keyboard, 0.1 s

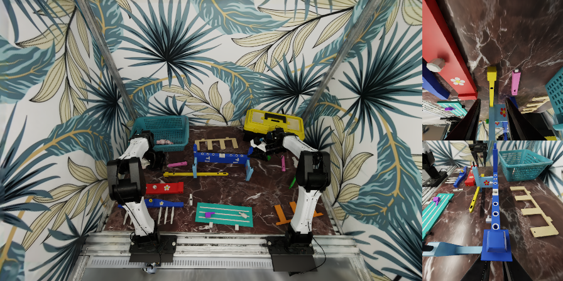R 231 775 531, -86 51 4, 5 -1 100, 18. L -241 809 461, 28 96 1, 2 -1 100, 42. Camera 893, 2 78 63, 100 -2 0

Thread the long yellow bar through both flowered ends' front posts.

R> x18 L> a4 f3 x1
